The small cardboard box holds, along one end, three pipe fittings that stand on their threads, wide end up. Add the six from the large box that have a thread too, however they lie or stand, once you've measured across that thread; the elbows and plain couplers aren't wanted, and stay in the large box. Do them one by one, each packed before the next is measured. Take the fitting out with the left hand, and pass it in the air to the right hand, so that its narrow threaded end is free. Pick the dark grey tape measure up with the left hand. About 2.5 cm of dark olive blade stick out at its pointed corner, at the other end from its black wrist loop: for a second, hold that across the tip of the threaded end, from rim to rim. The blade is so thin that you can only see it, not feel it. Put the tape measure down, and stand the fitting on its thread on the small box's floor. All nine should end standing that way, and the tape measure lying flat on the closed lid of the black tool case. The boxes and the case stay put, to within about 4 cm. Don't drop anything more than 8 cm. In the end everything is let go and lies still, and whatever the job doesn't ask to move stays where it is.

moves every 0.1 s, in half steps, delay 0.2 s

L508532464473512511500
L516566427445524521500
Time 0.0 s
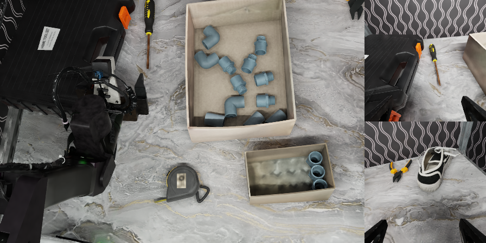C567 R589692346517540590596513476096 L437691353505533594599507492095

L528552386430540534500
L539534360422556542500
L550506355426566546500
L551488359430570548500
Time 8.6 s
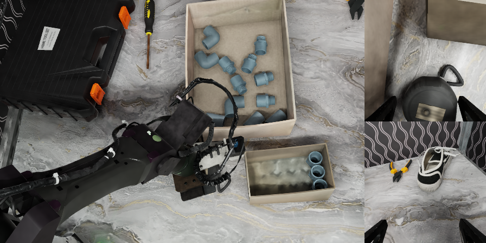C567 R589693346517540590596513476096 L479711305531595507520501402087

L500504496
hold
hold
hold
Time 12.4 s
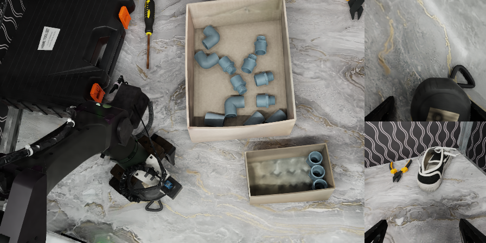C567 R589693346517540590596513476096 L453712301525594479436500423093

L489362481496458494500
L504344504495428488479
L519342525493406482479
L551376565491392476473
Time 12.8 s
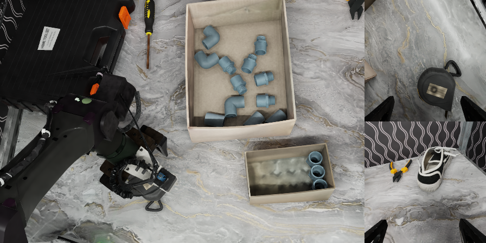C567 R589693346517540590596513476096 L453689305534594491454509412079

L577406600490386468484
L597444625490388466484
L608468643492394466492
L606480651494394470491
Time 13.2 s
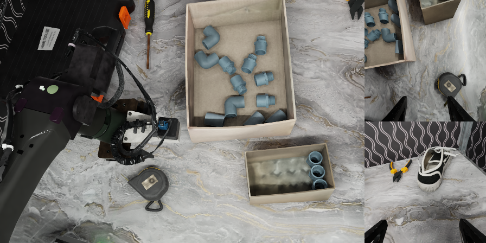C567 R589693346517540590596513476096 L461675315545589508498510400054

L600480657497394472495
L592478659501390476500
L589478662503390478500
L586478660503388478500
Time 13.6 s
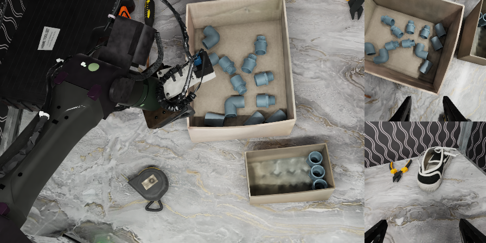C567 R589693346517540590596513476096 L478675334547585522543500410046

L584478660505388478500
L582480656505390478500
L580482650505392478500
L579502640503400482500
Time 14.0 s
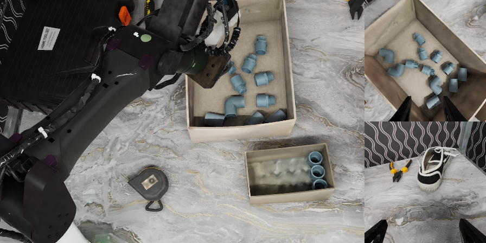C567 R589693346517540590596513476096 L495675354538583540579493439046

L575522626497408486500
L553554591494432492500
L531576558492452498500
L499574524490470507500
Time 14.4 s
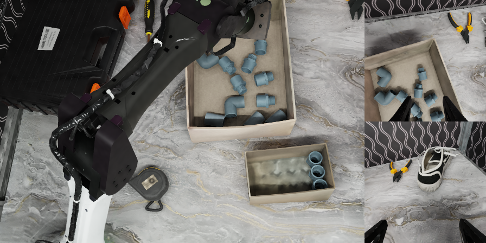C567 R589693346517540590596513476096 L513676375529580553595482474046

L495552516496480508500
L493522516504486506500
L495504516508488504500
L495498518510490503500
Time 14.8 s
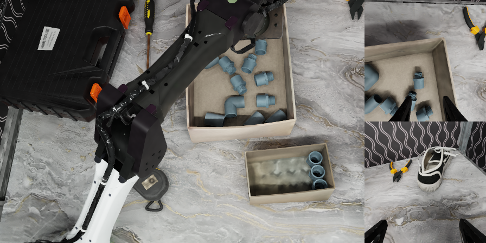C567 R589693346517540590596513476096 L514687376523585548597483484046

L495498518510490503500
L495498518510492503500
L497498518510492503500
L497498516510494503500
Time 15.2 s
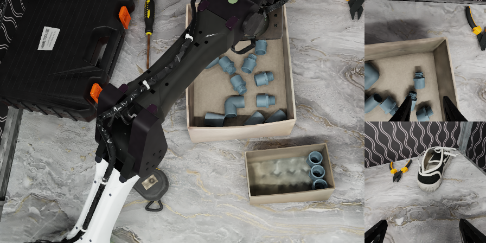C567 R589693346517540590596513476096 L513687376522585548597483485046

L499498514508496502500
L501502510
L500506504
L500508500
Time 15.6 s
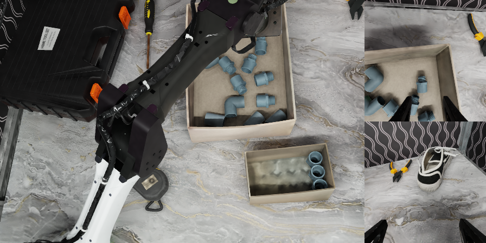C567 R589693346517540590596513476096 L513686378520583553598485487046

L500510496
L500510494
L498510494
L500506496
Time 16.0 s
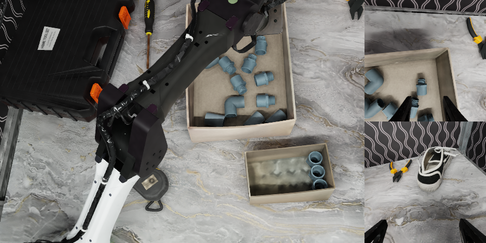C567 R589693346517540590596513476096 L513686379520582554598484488046

L500504496
hold
hold
hold
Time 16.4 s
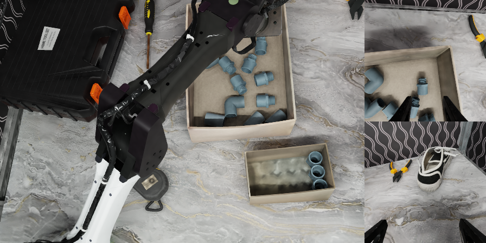C567 R589693346517540590596513476096 L513687379519583553598485488046

hold
L502518500496500502500
L502538502494498504500
L504560504492498506500
L504568506492498506500
L504562508494496504500
L507552514496496504500
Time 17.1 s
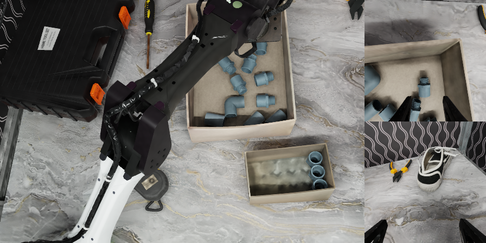C567 R589693346517540590596513476096 L512697378516586549599488489046

L509546520498496502500
L509546522498496502500
L503542516
L501532514
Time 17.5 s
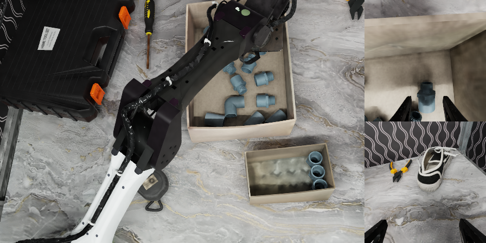C567 R589693346517540590596513476096 L514708380513588546599490490046

L499512510
L501494512
L500494508
L502492508
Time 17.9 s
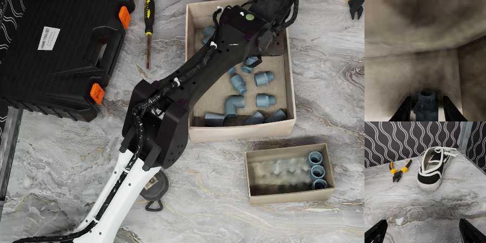C567 R589693346517540590596513476096 L514713380512589544599491490046

L502492508
L500492508
L498494506
L498494502
L498494502
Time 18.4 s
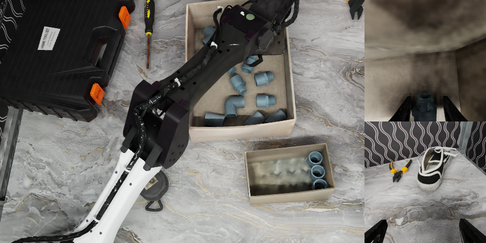C567 R589693346517540590596513476096 L515713381513588545599491490046

hold
hold
hold
hold
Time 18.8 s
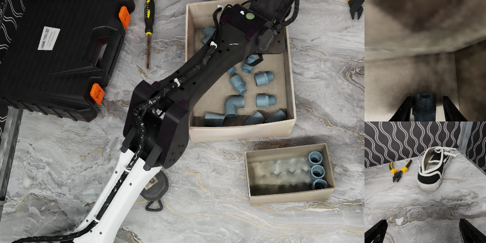C567 R589693346517540590596513476096 L515712381513588545599491491046

hold
hold
L500500500500500500468
L500500500500500500468
L500500500500500500483
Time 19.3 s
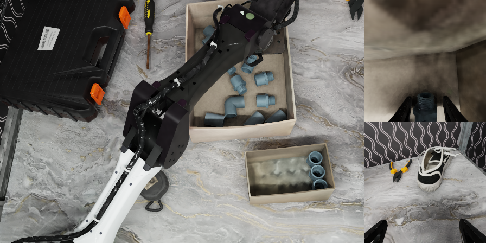C567 R589693346517540590596513476096 L514712381512588545599491491031

L502500500500500500492
L502500500500500500492
L500500500500500500492
R469506486492484500500 L493484486496494498490
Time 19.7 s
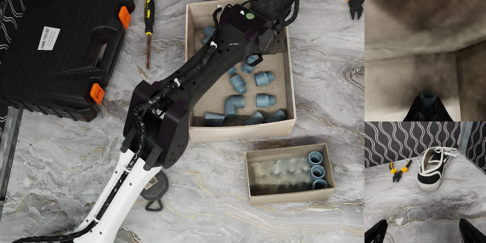C567 R589693346517540590596513476096 L515712381512588545599491491023

R436514469482466501500 L489468473492490498490
R393506446476442499484 L479430443479468487490
R356496429474422497484 L470392417467446476490
R339484418474414493479 L468366386456430468490
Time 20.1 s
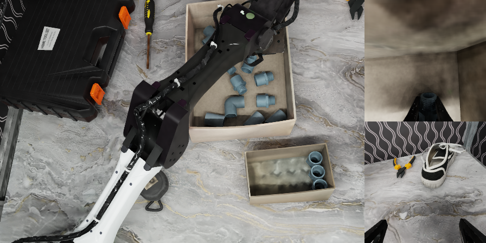C567 R580691342502544590599513491085 L512711378509591541599489500023

R337484412474410491487 L475354365452422462490
R341480412473410487481 L480372345444420465490
R346468420477412487487 L481404331434422467490
R346454424481412487481 L477432325426422472490
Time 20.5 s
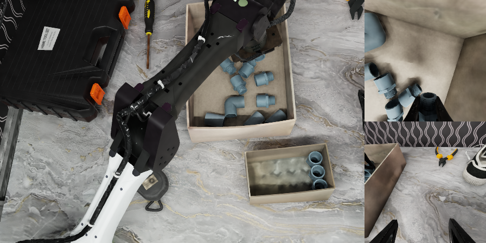C567 R556685331467551579594510533059 L509692362512596526590478538023

R348452422483412487488 L473446321423424474490
R356452423485416489494 L469444329427426478490
R360452425487418489500 L471436337433430479490
R378460436489430489500 L473436361445440483490
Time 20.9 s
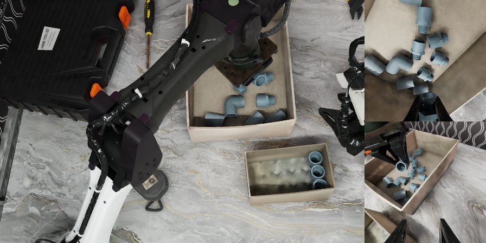C567 R535675324442556559575508566044 L506687342516599502570487570023

R395464447493438490500 L474444379453450486490
R426472460496454494500 L479458407463462490490
R444478471498466496500 L482468427472472491490
R469486478498478498500 L489474448480484493490
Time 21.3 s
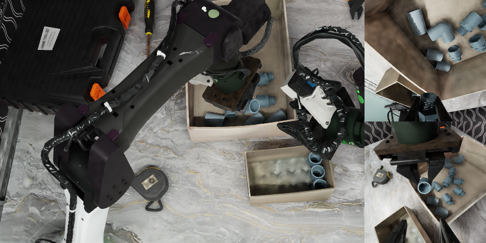C567 R517669317429560537550507586044 L502681326523596486548501587023

R481490485498486498500 L494478462488490495490
R489490491498490500500 L497476472492496494490
R490490493500492500500 L495478474494498494490
R490490495500494502500 L495478474494498494490
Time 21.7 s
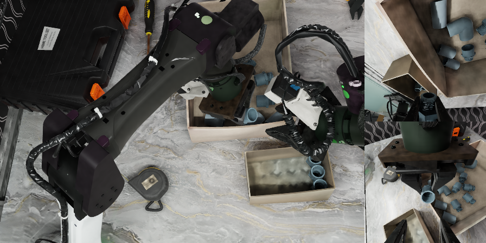C567 R515668315427561531544507589044 L501680323525595483542506590023

R492490494500494502500 L495478474494498494490
R492490496 L497478480496500496490
R494492496 L497486486
R496496498 L497496490
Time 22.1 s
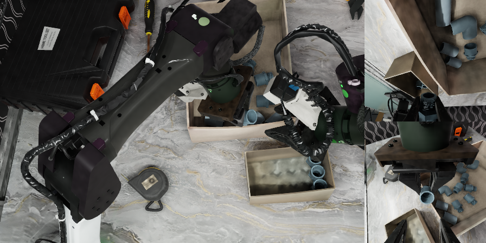C567 R514667315426561530542507590044 L501677321527594482542506591023

L498502494
L498502496
hold
hold
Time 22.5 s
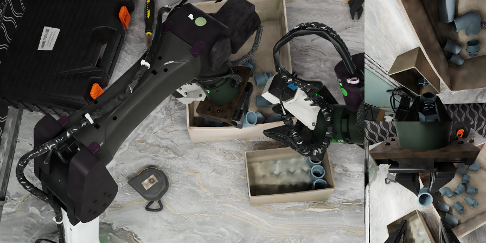C567 R513667315426561529542508591044 L500677320527594480542507591023

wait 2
R487502511506500506500
R471504522511500511500
R459518526509500514500
R457538522505500512500
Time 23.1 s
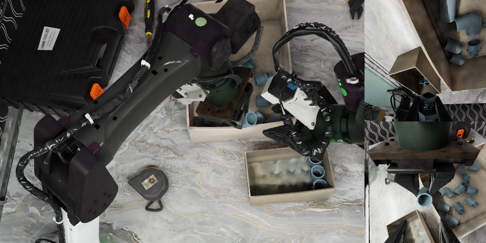C567 R512666316425559530541506591044 L500677320527594480542507590023

R465544514498502506500
R472538509496502504500
R486520509498504504500
R496512508498506502500
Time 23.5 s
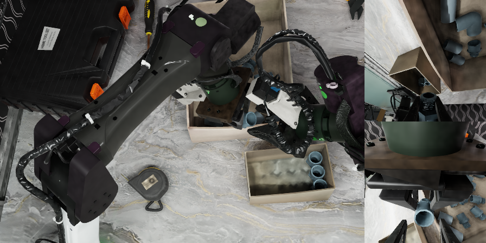C567 R505672317422557527538507592044 L500677320527594480542507590023

R502510504498506502500
R504512502498506500500
R504512502
R504512502
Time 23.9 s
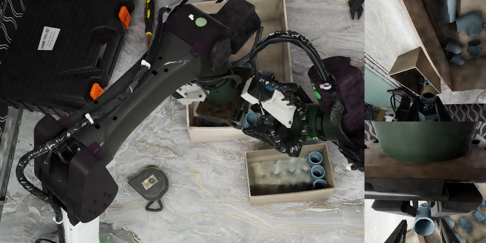C567 R504672318422556528538508592044 L500677320527594480542507590023

R504512502
R502508502
hold
hold
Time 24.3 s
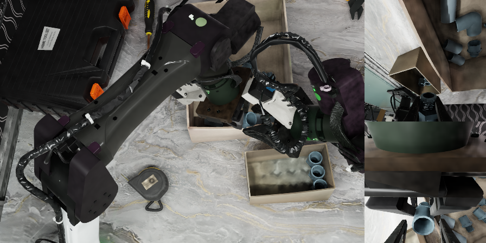C567 R505674318422556529540508591044 L500677320527594480542507590023

hold
hold
hold
R500500498500500500469
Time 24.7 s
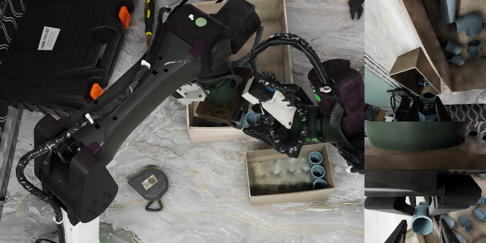C567 R505674319423556529541508591044 L500677320527594480542507590023

R500500498500500500469
R500500498500500500483
R502500500500500500491
R502500500500500500491
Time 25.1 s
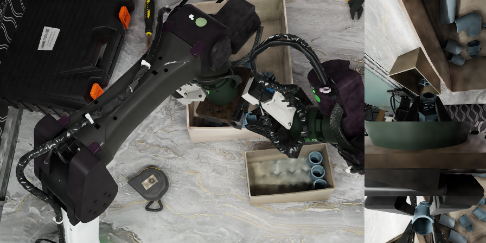C567 R505674318423556529540508591022 L500677320527594480542507591023

R502500500500500500491
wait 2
L502500500500500500527
L502500500500500500527
L500500500500500500519
hold
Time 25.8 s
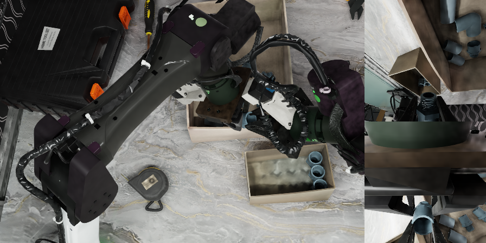C567 R505674318423556529540508591022 L500677320526594480542507590048

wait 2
L481486511502498504500
L461470520505498510500
L423474516525506527500
L389484514544512540500
R503512484476508493490 L363508485557518555514
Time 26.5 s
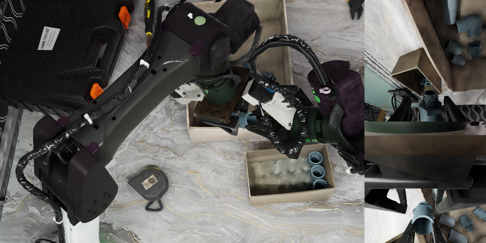C567 R505674318423556529540508591022 L497675321524596483542506590048

R508526466451516487490 L358518471565522561514
R509528451421528480490 L370528463567526561524
R505526444401538475490 L382534462567526557517
R499524442388546474490 L398548465559522547525
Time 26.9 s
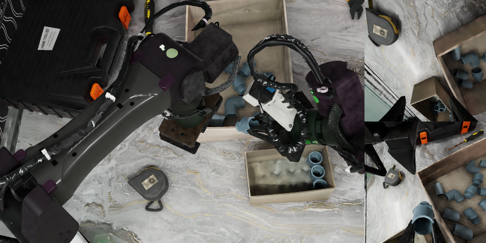C567 R506676315426564523546521586022 L475678311495600505552498586070

R497526438380548472490 L410558467550518539517
R495524438382548474490 L433562475537512526509
R489516441387546478490 L449564481527506519500
R487512449403538483490 L470546496520500509500
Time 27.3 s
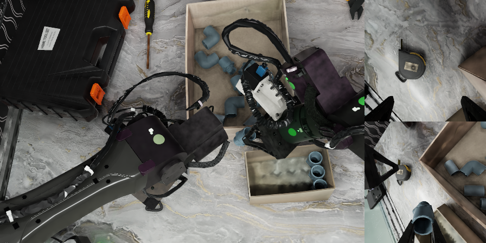C567 R503677310437577502565552556022 L459689299475593527566496575094

R486508457419532488490 L480534503516498505500
R488506465439522491490 L493514510514498501500
R491502472454516494490 L497504512512498501500
R493498480470510496490 L501498512510498501500
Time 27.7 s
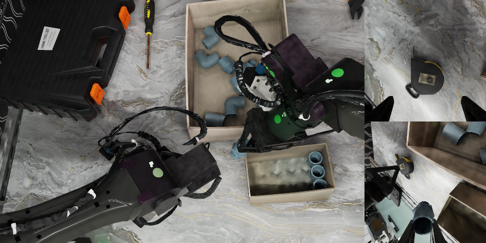C567 R501679306440578482575562520022 L454697296471591531567496574094

R493498486480506497490 L499496512508498502500
R495498488486502499490 L497498510508498502500
R495500490490500499490 L497496510508498502500
R496500492492500498490 L496498508506498502500
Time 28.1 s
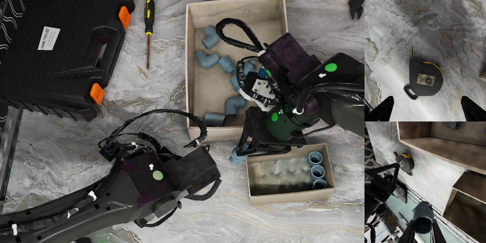C567 R501678305440577477577563511022 L455697296472590533567494574094

R496500492492500498490 L496498504
R496500494494500500490
R496500494
R498500496
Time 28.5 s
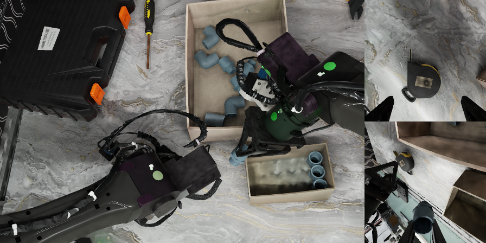C567 R501678304440576476577563509022 L454696298471589535566492575094

hold
hold
hold
hold
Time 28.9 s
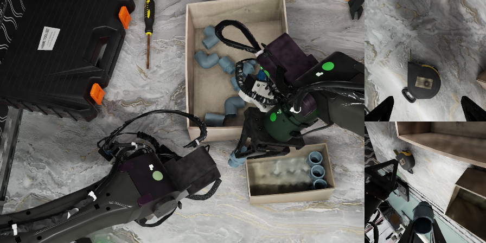C567 R500678304440576475577563508022 L454697298471589535566492575094

L504526506
L509552512
L503576512494500506500
L497588514493500510500
L491572515493500510500
L487554513492500508500
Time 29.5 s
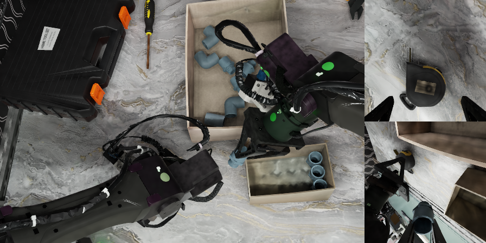C567 R500678304440576475577563508022 L453706298467589533566497575094

L495528510496502504500
L498514508
L500508504
L498506502
